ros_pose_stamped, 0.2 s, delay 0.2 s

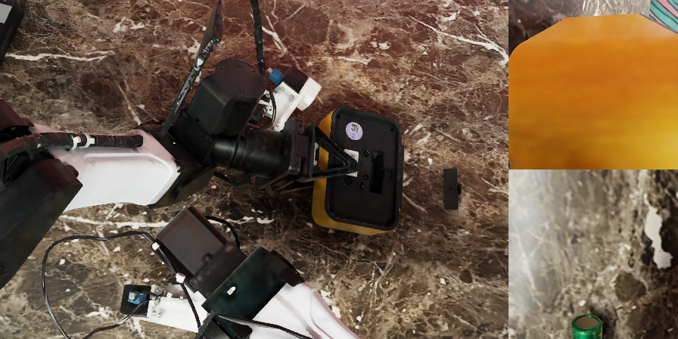R 162 33 25, -7 17 -98, 99 14 -4, 13. L 369 -56 46, 14 -92 -38, 6 -37 93, 40. Camera 124 -13 754, 30 8 -95, 25 -97 0
right_pose: {position: {x: 0.1616, y: 0.0335, z: 0.0254}, orientation: {x: -0.655, y: -0.750, z: -0.041, w: 0.080}}
right_gripper: {position: 0.0127}
left_pose: {position: {x: 0.3692, y: -0.0558, z: 0.0460}, orientation: {x: 0.827, y: 0.063, z: 0.044, w: 0.556}}
left_gripper: {position: 0.0398}

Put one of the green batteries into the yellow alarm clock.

right_pose: {position: {x: 0.1652, y: 0.0031, z: 0.1152}, orientation: {x: -0.778, y: -0.615, z: -0.067, w: 0.110}}
right_gripper: {position: 0.0000}
left_pose: {position: {x: 0.3677, y: -0.0547, z: 0.0419}, orientation: {x: 0.830, y: 0.072, z: 0.038, w: 0.552}}
left_gripper: {position: 0.0244}
